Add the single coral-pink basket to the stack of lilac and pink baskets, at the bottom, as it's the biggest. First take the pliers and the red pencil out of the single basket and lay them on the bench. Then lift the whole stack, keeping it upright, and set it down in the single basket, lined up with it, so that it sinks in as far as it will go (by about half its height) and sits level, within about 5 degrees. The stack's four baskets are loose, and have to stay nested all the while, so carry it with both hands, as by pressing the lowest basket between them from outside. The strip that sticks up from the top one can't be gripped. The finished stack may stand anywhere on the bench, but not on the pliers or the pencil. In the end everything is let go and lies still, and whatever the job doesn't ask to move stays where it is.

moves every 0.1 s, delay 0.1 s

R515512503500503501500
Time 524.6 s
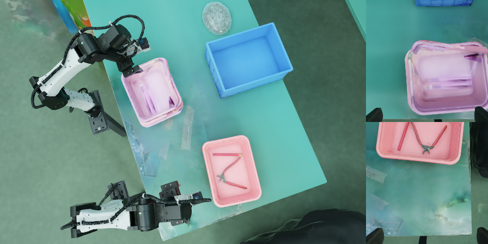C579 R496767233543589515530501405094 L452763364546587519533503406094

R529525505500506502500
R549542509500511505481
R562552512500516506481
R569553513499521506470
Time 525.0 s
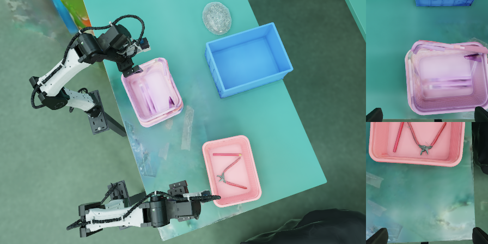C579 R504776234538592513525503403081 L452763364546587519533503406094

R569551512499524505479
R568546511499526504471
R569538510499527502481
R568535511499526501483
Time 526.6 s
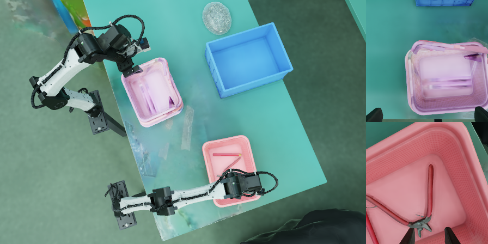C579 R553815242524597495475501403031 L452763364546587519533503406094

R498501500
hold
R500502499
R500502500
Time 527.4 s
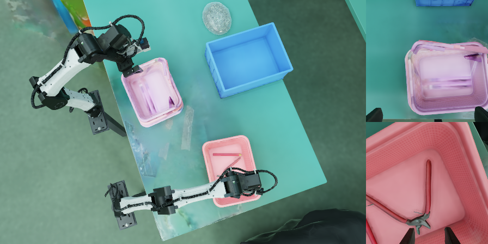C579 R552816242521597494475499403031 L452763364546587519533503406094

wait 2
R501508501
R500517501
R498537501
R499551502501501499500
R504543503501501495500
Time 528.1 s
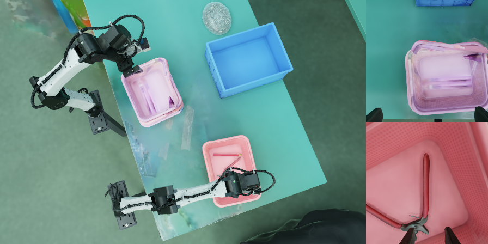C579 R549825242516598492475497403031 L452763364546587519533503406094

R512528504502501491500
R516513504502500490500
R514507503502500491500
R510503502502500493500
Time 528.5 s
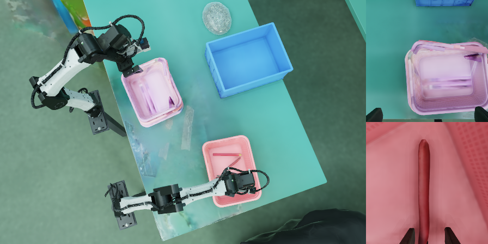C579 R549837242517598493474497403031 L452763364546587519533503406094

R505502501501500496500
R504501501501500496500
R504501501501500496500
R504501501501500496500
R504501501501500496500
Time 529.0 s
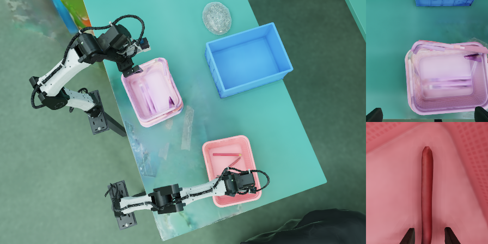C579 R550838243519598493474498403031 L452763364546587519533503406094

R504501501501500497500
R504501501501500497500
R504501501
R504501501
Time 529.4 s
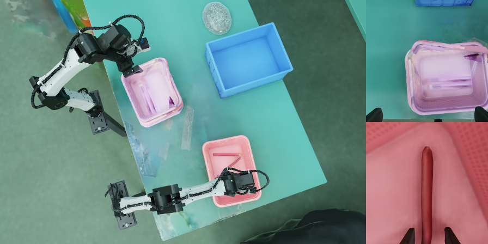C579 R550838243519598493474498403031 L452763364546587519533503406094

R504501501
R504501501
R504501501
R504501501501500498470
R504501501501500498470
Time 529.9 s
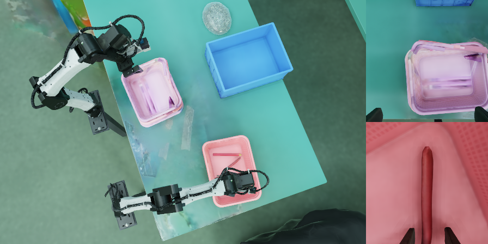C579 R550838243520598494474499403021 L452763364546587519533503406094

R502501498500501499489
R500501497500501500493
R500501497500500500493
R500501497500500500493
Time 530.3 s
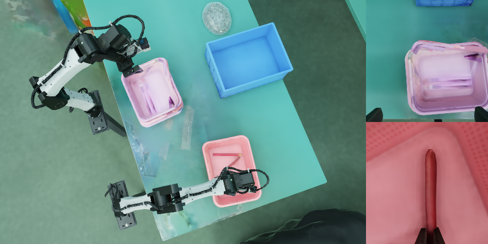C579 R551838244521598494474500403008 L452763364546587519533503406094

R500481498
R500462499
R498434500
R496410501
R477409504499501500493
R454421506499503503493
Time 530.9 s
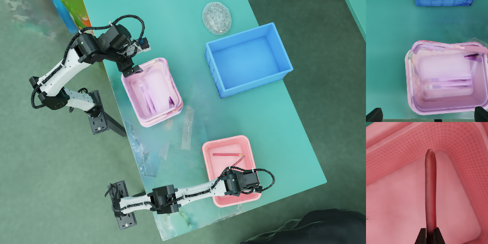C579 R555821244526596495474502403008 L452763364546587519533503406094

R420452514498504507493
R404469523499505505493
R401479527500506502493
R418479529502508496493
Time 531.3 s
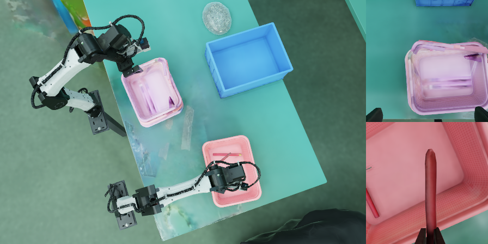C579 R530812249517598491472496404008 L452763364546587519533503406094

R432479527503510493493
R433481524502511493493
R430482524502511494493
R427482523502511495493
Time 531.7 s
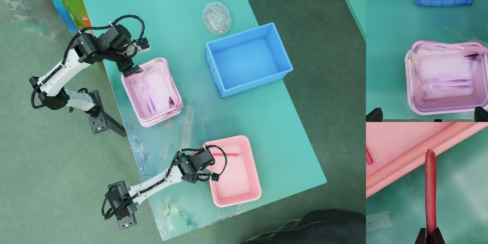C579 R505810258517598490468496405008 L452763364546587519533503406094

R426483521502511495493
R425485519502511496493
R425493514500510498493
R425501510499509500493
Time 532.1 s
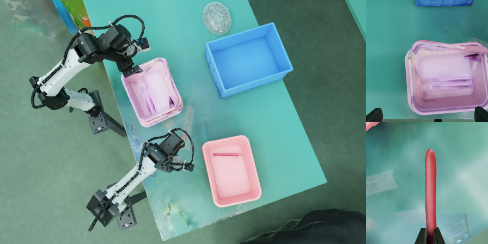C579 R481809269522597492465500406008 L452763364546587519533503406094

R441526502498509500493
R457547497498508500493
R483550494500508499493
R503543499503506497493
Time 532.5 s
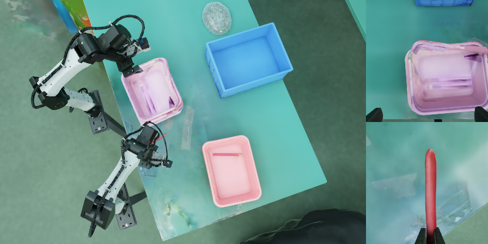C579 R461821271519597487462495408008 L452763364546587519533503406094

R510536507504504496493
R509537507503502497493
R507528505502502498493
R506518503
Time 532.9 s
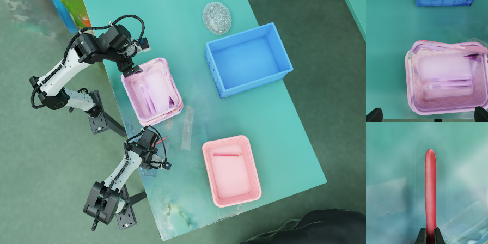C579 R461835271520597488459497409008 L452763364546587519533503406094

R506506504
R505500501
R503498498
R502498495
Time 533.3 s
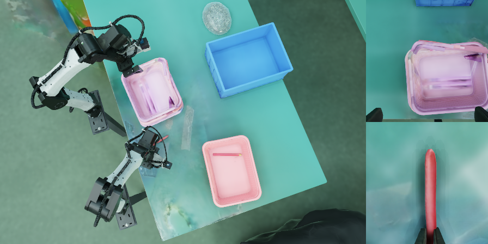C579 R462839273522597492459501409008 L452763364546587519533503406094

R501498494497501500493
R501498493496501500493
R500498493496501501493
R500498494497501501493
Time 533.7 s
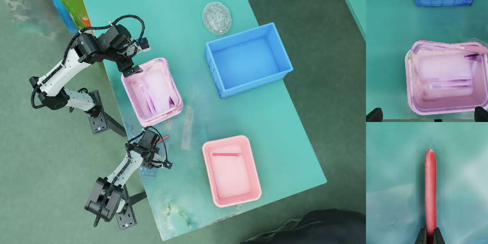C579 R463839273522597492459502409008 L452763364546587519533503406094

R500497495
R500497498
R500497500
R501497502
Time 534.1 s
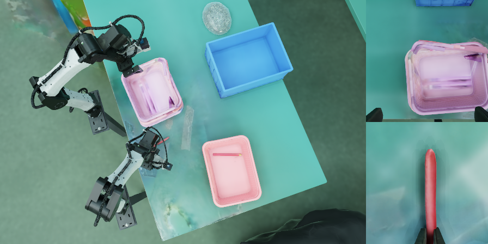C579 R462839271521597489458498409008 L452763364546587519533503406094

R501497503
R501497504
R501498503
R500499502
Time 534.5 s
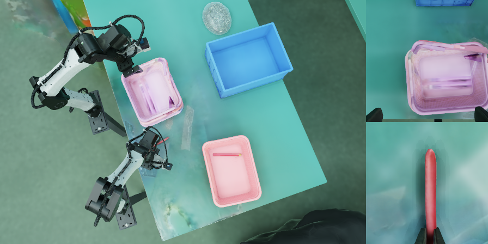C579 R462839271521597489458498409008 L452763364546587519533503406094

hold
hold
R500499501500500500523
R500499501500500500523
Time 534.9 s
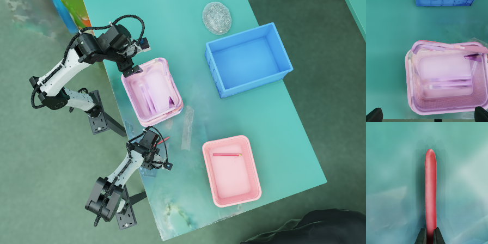C579 R462838271521597489458499409011 L452763364546587519533503406094

R500500501500500500517
hold
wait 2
R500482499
R501462499
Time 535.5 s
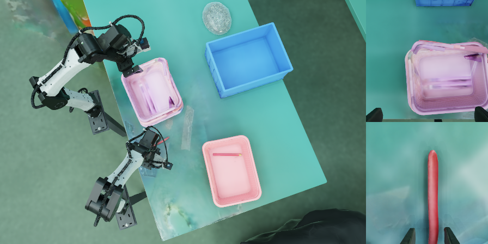C579 R463838272521597489458499409030 L452763364546587519533503406094

R510439500500498499500
R518424499501497499500
R540437495498493499500
R557455491495489500500
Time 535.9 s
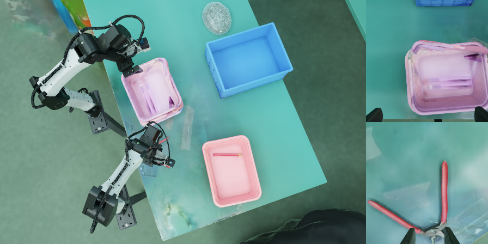C579 R469820276524597493457504410030 L452763364546587519533503406094

R570484491493484500500
R575505496492480500500
R576513502493477500500
R581509510497475497500
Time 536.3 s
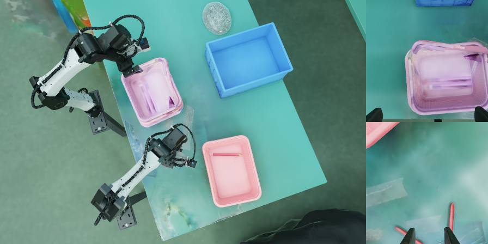C579 R491813272524596490462500407030 L452763364546587519533503406094

R586503516500475495500
R587500518502475494500
R585502518502477495500
R583504517502478496500
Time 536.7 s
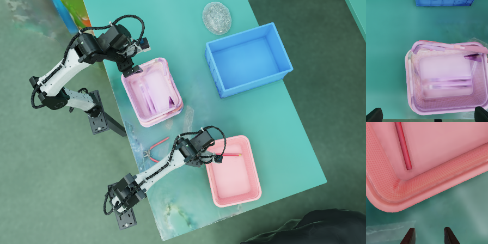C579 R518814273529595491478497402030 L452763364546587519533503406094

R575506517502480498500
R566507515502482499500
R540508511501486502500
R518509508501489504500
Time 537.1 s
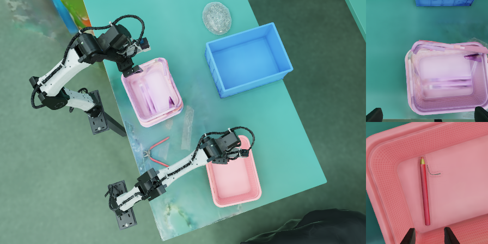C579 R544813276537593495491498400030 L452763364546587519533503406094

R501509506501492505500
R498509507502494504500
R500509508503495503500
R502508508504495502500
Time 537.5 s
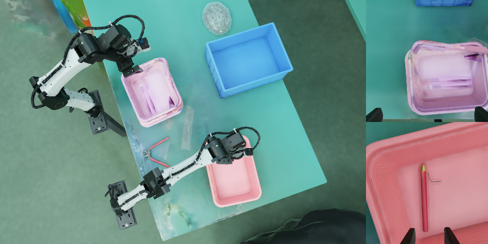C579 R546813276534594494495496400030 L452763364546587519533503406094

R503508509504495502500
R503507507503497501500
R504506505503498500500
R504502503
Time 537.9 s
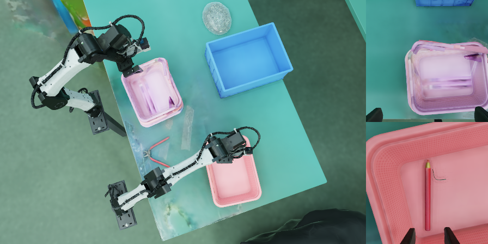C579 R545815277532595497499498400030 L452763364546587519533503406094

R505500502
R503500501
hold
hold
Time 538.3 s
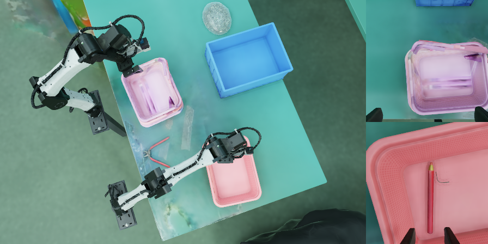C579 R546815278533594500499500400030 L452763364546587519533503406094

hold
R498501499
R498501499
hold
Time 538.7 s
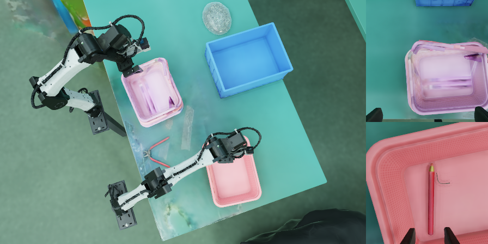C579 R546816278533594500499500400030 L452763364546587519533503406094

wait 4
R498508499
R498517498
R498533499500501500500
R502536501501502496500
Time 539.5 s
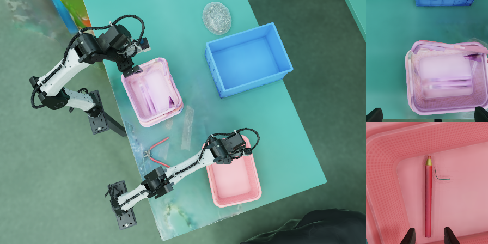C579 R544823277528596497499497400030 L452763364546587519533503406094

R507530504503502494500
R511521506504502492500
R516507508505502491500
R514503507504502492500
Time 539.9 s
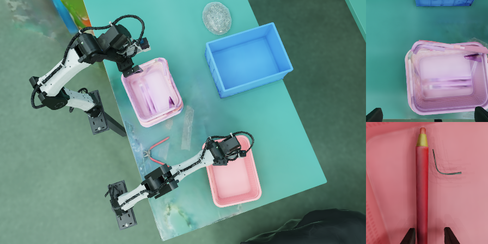C579 R542837275526596496499496400030 L452763364546587519533503406094

R512501506503502493500
R512501506503502494500
R512501506503502494500
R512501506503502494500
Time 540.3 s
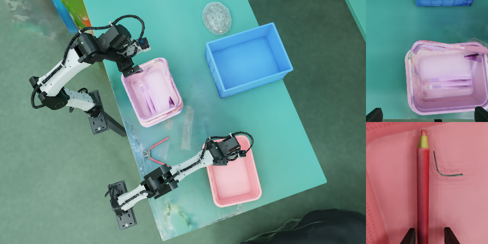C579 R542837276528596497499497400030 L452763364546587519533503406094

R512501506503502494500
R512501506503502494500
R512501506503502494500
R512501506503502494500
R512501506503502494500
R512501506503502494500
R512501506503502494500
R512501506503502494500
R512501506503502494500
R512501506503502494470
R512501506503502494470
R509501503501502496489
R507501502501502496491
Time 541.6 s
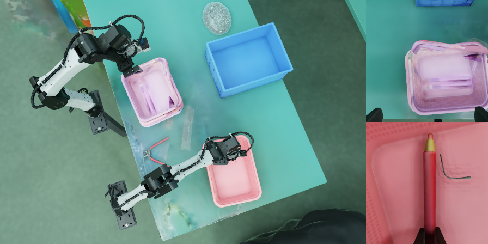C579 R543837277529596499499499400010 L452763364546587519533503406094

R507501502500501496491
R503501500499501498491
R499479497
R495457495499500499491
R493428498499495499491
R492399502499491499491
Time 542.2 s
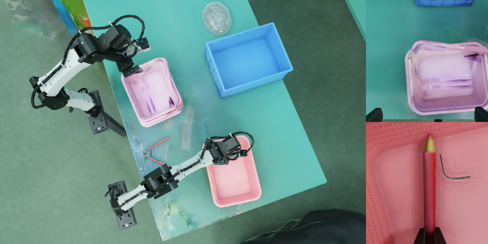C579 R544837277531595499498500400010 L452763364546587519533503406094

R480392520500479497491
R462402533500468499491
R434445552497458504491
R422476570496453506491
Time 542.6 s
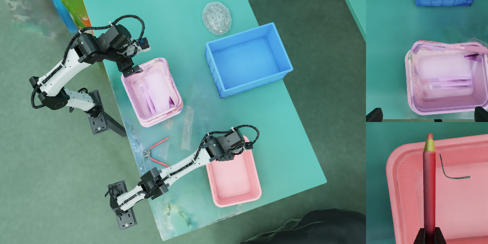C579 R545811283538592505513500401010 L452763364546587519533503406094

R422495576497455506491
R430499572498459505491
R454514560500470503491
R474534551501480502491
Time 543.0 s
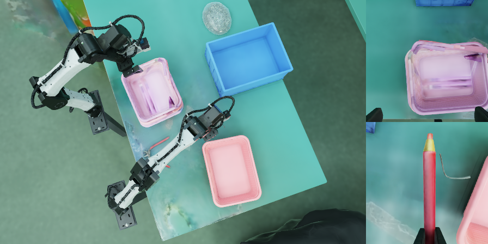C579 R524811308530594516552498415010 L452763364546587519533503406094

R496550533501489503491
R507560517500495504491
R510558510500496504491
R510548513501496502491
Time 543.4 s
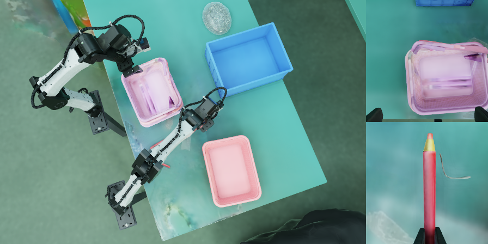C579 R522827318528594518560497420010 L452763364546587519533503406094

R509532512503496501491
R506522510502496501491
R503509506502496502491
R500502504502497502491
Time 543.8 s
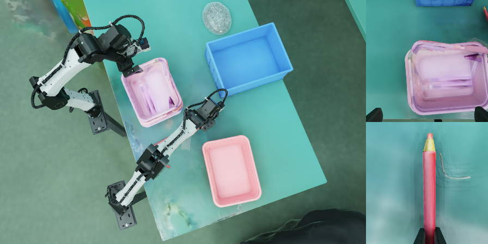C579 R525838320528594518560497420010 L452763364546587519533503406094

R499499502501497503491
R498498502501497503491
R498498501501497503491
R498498501501497503491
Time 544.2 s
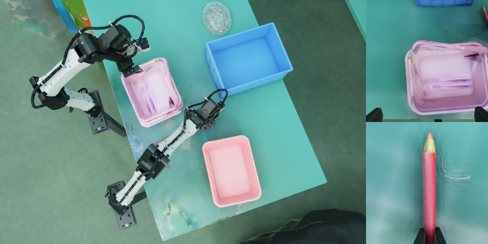C579 R526839321528594519560498420010 L452763364546587519533503406094

R498498501501497503491
R497498500500497502491
R496500499
R495501498
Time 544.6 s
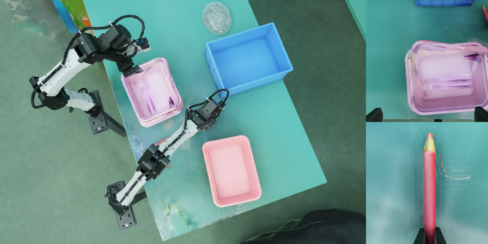C579 R526838321527594521562500421010 L452763364546587519533503406094

R496501498
R498500499
hold
hold
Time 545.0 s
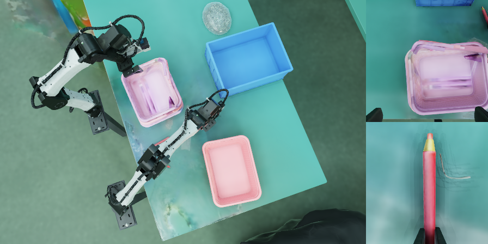C579 R525839321525595520563500422010 L452763364546587519533503406094

hold
hold
R500500501500500500521
R500500500500500500521
R500500501500500500517
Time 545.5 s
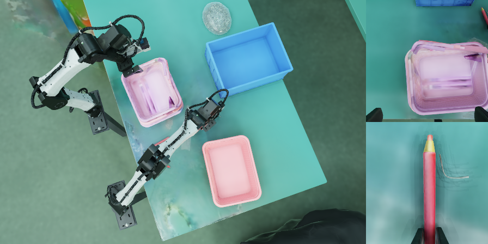C579 R525839321525595520563500422021 L452763364546587519533503406094

hold
hold
hold
R496483496499502499500
R492466492499503499500
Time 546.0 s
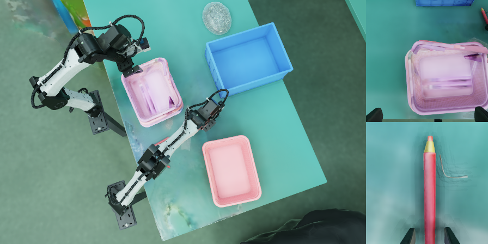C579 R525839321525595520563500422030 L452763364546587519533503406094

R490443481496511495500
R490418474494519490500
R501403462491528483515
R510401452489534478515
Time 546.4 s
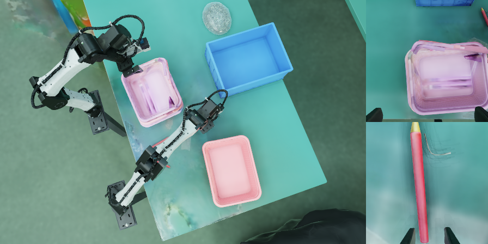C579 R523831315526596512556495417033 L452763364546587519533503406094

R520423441488534480513
R525446432486532483506
R518467445489523489500
R515475457493515492500
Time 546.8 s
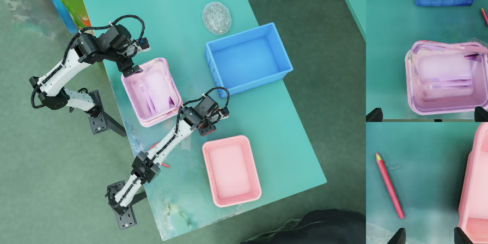C579 R527812305542591495531480407049 L452763364546587519533503406094

R509480473496509493500
R504481485498506494500
R501481488498505494500
R501481489498504494500
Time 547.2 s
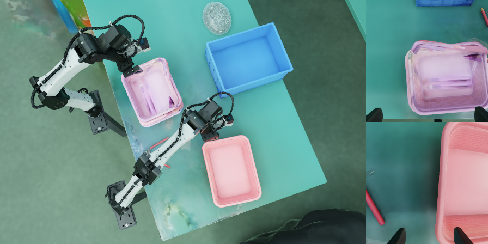C579 R530811299543590488524476406049 L452763364546587519533503406094

R501481490499504494500
R501481490499504494500
R500482491499503495500
R500485493500502496500
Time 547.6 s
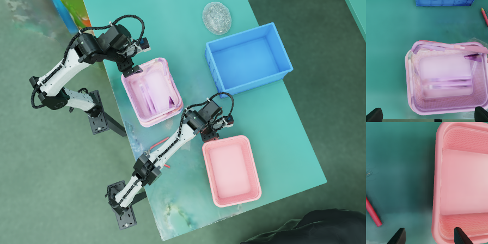C579 R531809297545588486522474406049 L452763364546587519533503406094

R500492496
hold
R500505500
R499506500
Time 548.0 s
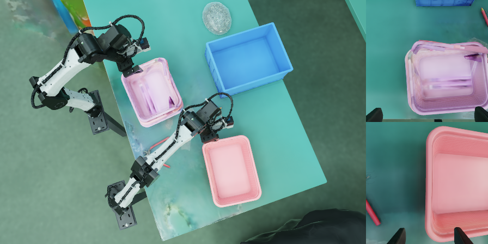C579 R531805296547587486519474405049 L452763364546587519533503406094

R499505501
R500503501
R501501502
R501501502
